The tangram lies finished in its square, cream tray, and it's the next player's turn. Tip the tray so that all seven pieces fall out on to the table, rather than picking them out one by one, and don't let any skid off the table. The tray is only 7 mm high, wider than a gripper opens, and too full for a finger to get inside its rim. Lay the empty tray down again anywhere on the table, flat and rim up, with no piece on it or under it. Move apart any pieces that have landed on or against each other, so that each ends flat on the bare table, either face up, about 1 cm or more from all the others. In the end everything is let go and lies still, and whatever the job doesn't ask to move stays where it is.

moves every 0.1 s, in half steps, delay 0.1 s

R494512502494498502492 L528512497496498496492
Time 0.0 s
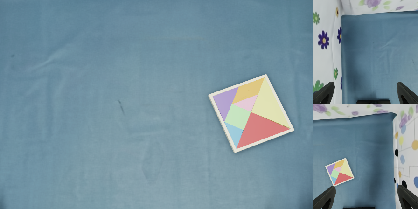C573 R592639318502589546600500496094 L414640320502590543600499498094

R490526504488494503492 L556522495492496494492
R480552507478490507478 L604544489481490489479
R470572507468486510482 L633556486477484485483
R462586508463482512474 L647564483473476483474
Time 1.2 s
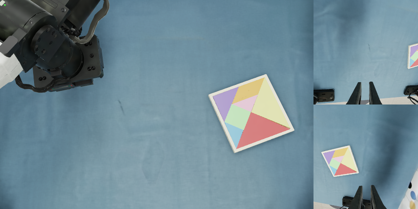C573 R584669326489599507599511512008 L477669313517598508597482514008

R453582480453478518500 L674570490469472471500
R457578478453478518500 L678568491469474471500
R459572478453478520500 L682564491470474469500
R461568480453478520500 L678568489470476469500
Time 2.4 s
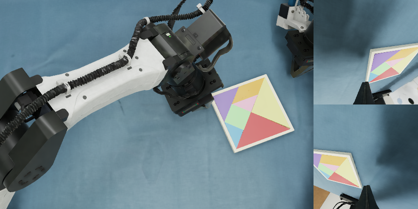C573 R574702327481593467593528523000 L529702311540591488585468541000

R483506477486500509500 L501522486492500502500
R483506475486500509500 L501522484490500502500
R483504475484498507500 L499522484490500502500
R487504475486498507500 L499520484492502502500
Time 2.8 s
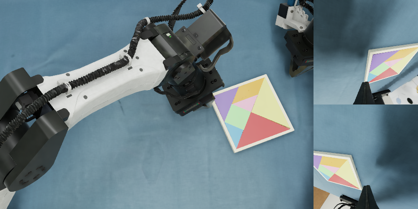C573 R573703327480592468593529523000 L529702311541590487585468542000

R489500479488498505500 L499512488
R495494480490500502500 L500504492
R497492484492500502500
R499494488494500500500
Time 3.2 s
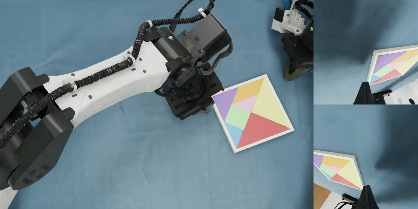C573 R572703325478591464592532523000 L529704309540590484585470542000

R500496492
R502498496
hold
hold
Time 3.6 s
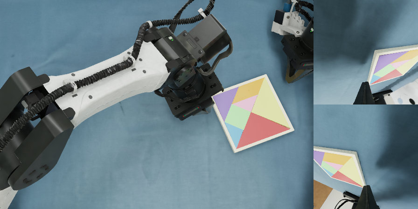C573 R572703324477590462592532522000 L529705309540590484585470542000

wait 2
R498518500 L506514496
R496538498 L510532492
R494544498 L512540491
R494546510506500500500 L510540498
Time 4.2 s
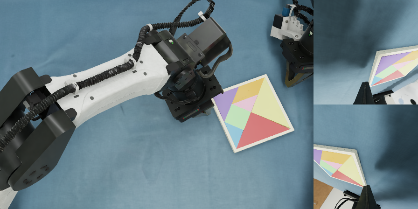C573 R571705321477588459592533521000 L529707308540590484586470542000

R495542522510500500500 L510536504
R495538526512502499500 L508532508
R493538522512502499500 L510530508
R493536520512502499500 L510530508
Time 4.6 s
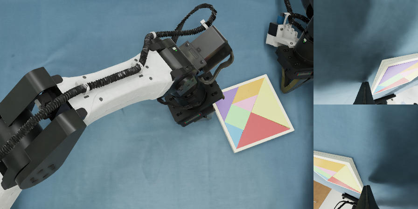C573 R570709321478588458592534521000 L530711308540590484586469541000

R489528519512502499500 L512526507
R487522521512504499500 L512526507
R483520519510504500500 L514524507
R479518517512502499500 L514522507500498506500
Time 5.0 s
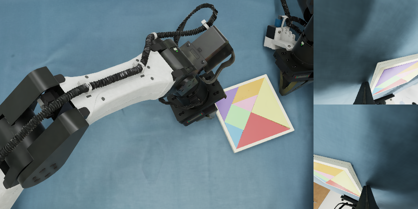C573 R570711320478588458592534522000 L532712309542589484585467541000

R477514517512502499500 L512518507500498506500
R477510517512504499500 L510514506500498508500
R481508519512504501500 L508510506500498506500
R481504519510506504500 L510506508502498504500
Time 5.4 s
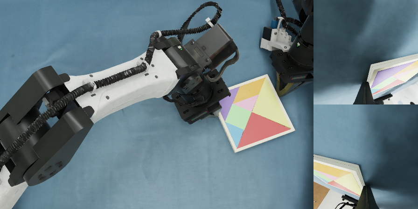C573 R568711319479588457592533523000 L534712309543589484585467542000

R479502517510506506500 L514502509504498500500
R475502515510506506500 L519498511506498500500
R473502513508506508500 L523496513508498496500
R469502512508506510500 L529494517508500494500
R466502510506506510500 L533492518510500492500
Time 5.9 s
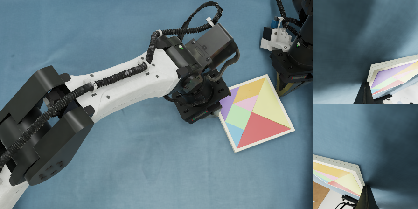C573 R568711319479588457592533522000 L534712309542589484585468542000

R462502508505506512500 L539488522511500487500
R458498506505506514500 L545482524513500485500
R454494504503508516500 L549476528515500483500
R454486504503508516500 L549468528515500483500
R454478502503508516500 L551460528515500481500
R454466498501508516500 L547452524515502483500
R454452496499510516500 L543442520513502485500
R446452503501512516500 L537440522513506483500
R440452511505516516500 L535438526515508481500
R427452518507518516500 L522440531517512479500
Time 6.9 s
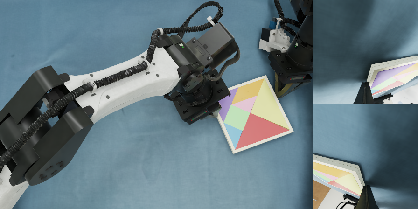C573 R567710319479587455592534522000 L533711309540590482585471543000

R417452522509520516500 L510438538517516477500
R411452524509522518500 L500434542519516475500
R405450525509524520500 L494430544519518473500
R399452527511524521500 L490430545519518473500
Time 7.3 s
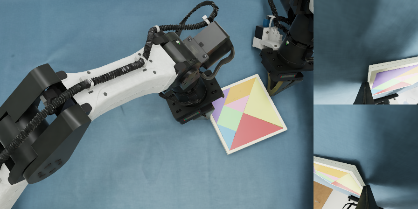C573 R562710319479587456593532519000 L528712308537591479588473539000

R399454529513524521500 L492430540519520473500
R401456531513526521500 L494430536517520471500
R402458537517524521500 L494430534517520471500
R402460539517524521500 L492432534517520471500
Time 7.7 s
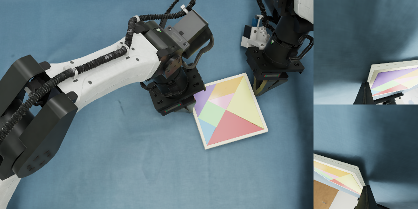C573 R555709319477587456594531513000 L520711312535591478590474535000

R400460541519522521500 L492432532515520471500
R398460543519522523500 L492432532515520471500
R398460545521522523500 L491434530513520471500
R398460545521522525500 L491434528513520471500
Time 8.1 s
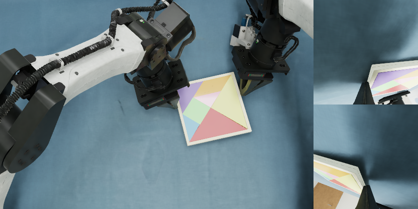C573 R548708319476587457595530508000 L513711314534591476592474530000

R398462545521522525500 L489436527513520471500
R396460547521522525500 L489436525513520471500
R396458549521520525500 L487438523511520473500
R394458551521520527500 L487440523511520473500
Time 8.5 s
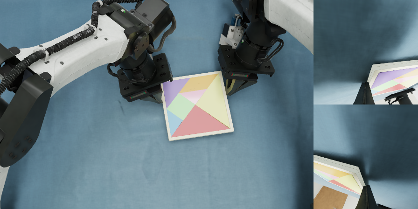C573 R541709320474588460596529502000 L505711317533591474593473525000

R394460551523520527500 L487442523509520474500
R392466549521520527500 L487444521509520474500
R392470551521518527500 L487448519509520476500
R390472553521518529500 L485452517507520476500
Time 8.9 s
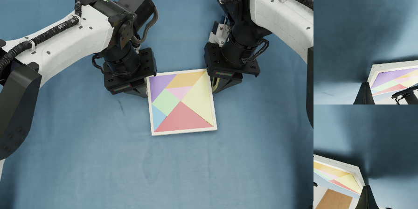C573 R533708321472589463596528496000 L497711321533591473594472518000

R388476553521518529500 L485456515507518476500
R394482545519514529500 L489460517507516476500
R400486539517512527500 L495464516507512476500
R410488540515510527500 L505466512505512478500
